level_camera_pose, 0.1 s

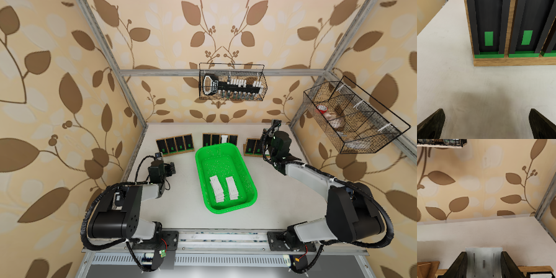R 322 567 519, 12 22 97, 99 -1 -12, 38. L -276 749 409, -19 56 80, 98 2 22, 94. Camera 792, -1 77 63, 100 1 0
R580642380512522597599499488038 L431687352481556580598502522094

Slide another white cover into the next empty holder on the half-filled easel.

R580637387510509599600499490034
